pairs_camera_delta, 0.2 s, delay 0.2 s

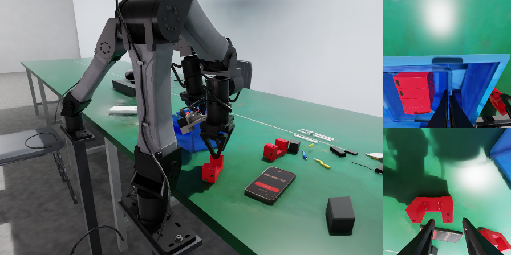R 73 62 707, 4 95 32, 38 -31 87, 52. L 29 -37 871, 18 91 38, 61 20 -77, 3. Camera 361, 0 -94 -35

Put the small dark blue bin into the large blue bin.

R: position x=-3 y=+14 z=+5 rotation rx=+0.1 ry=-0.2 rz=+0.2 | L: position x=+0 y=+33 z=+11 rotation rx=+0.8 ry=-1.1 rz=+2.4 grip=-3
